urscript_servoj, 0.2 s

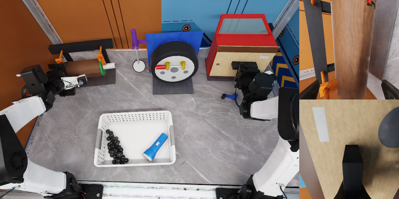R joints -8 115 47 64 -5 90, 516 -367 123, 99 -5 -10, -10 1 -99, 16. L joints 18 94 52 11 19 95, 460 393 143, 87 -6 -48, -49 -7 -87, 98. Camera -5 -11 720, 50 7 -86, 3 -100 -6
servoj([-0.1454, 2.0139, 0.8173, 1.1156, -0.0918, 1.5680]) # right
rq_move(212) # right
servoj([0.3082, 1.6407, 0.9091, 0.1993, 0.3264, 1.6522]) # left
rq_move(0) # left

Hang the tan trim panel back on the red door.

servoj([-0.1504, 2.0615, 0.8297, 1.1886, -0.0988, 1.5725]) # right
rq_move(255) # right
